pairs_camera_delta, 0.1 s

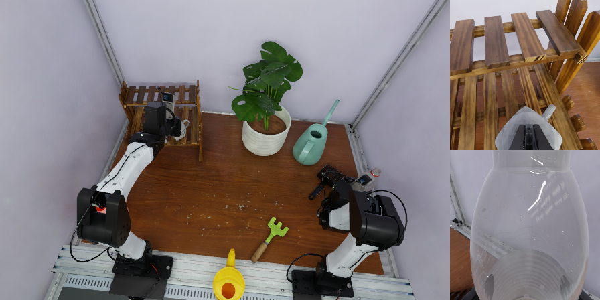R 525 136 925, 85 -34 40, 51 71 -49, 60. L -193 -118 918, 13 -41 90, 98 16 -8, 8. Camera 943, 2 -57 -82

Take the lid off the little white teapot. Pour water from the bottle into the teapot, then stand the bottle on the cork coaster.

R: position x=+1 y=+5 z=-2 rotation rx=-0.5 ry=+0.3 rz=+0.7 grip=-3 | L: rotation rx=+0.1 ry=+0.0 rz=+0.1 grip=-4
